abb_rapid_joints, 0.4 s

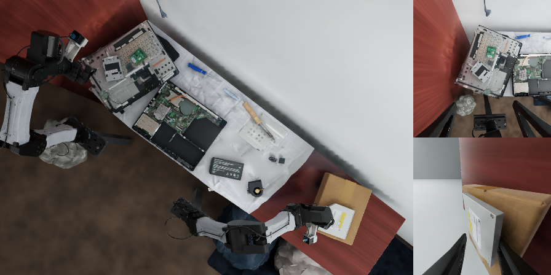R joints -46 122 79 5 25 107, 340 -760 82, 20 -80 -56, -15 54 -83, 51. L joints 14 77 97 -85 6 12, 271 356 303, 44 0 -90, 0 -100 0, 95. Camera 282 -170 1265, 3 2 -100, 59 -81 0
T_ROB_R: MoveAbsJ [-45.9,122.0,79.1,4.9,24.6,107.2], vmax, fine, tool0;
T_ROB_R: g_MoveTo 50.9;
T_ROB_L: MoveAbsJ [13.7,77.3,97.2,-84.9,6.4,12.2], vmax, fine, tool0;
T_ROB_L: g_MoveTo 94.6;

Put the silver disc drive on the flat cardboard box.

T_ROB_R: MoveAbsJ [-44.6,117.2,72.6,5.1,25.2,108.3], vmax, fine, tool0;
T_ROB_R: g_MoveTo 52.0;
